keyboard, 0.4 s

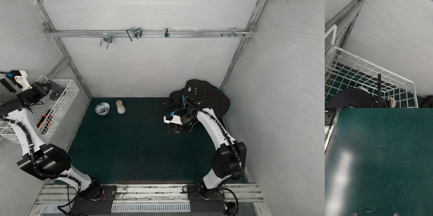R 47 647 397, -73 67 -8, -10 1 99, 32. L -578 445 532, 6 26 96, 86 -50 8, 4. Camera 883, 0 76 65, 100 0 0

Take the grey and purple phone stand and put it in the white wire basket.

L> f17 k2 x4
